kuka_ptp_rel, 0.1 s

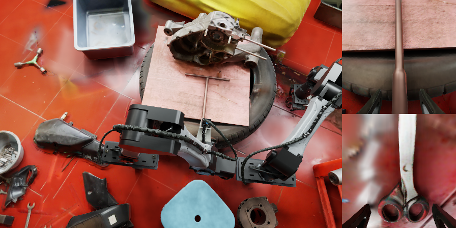R joints -29 162 107 -35 -1 61, 405 -471 13, 1 1 -100, -100 0 -1, 88. L joints -94 103 44 -33 -45 -94, 101 -6 223, 71 -2 -71, -3 -100 0, 55. Camera -142 80 1066, 36 4 -93, 12 -99 0

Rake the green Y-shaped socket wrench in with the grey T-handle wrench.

R: GRIP(79.9)
L: GRIP(45.7)
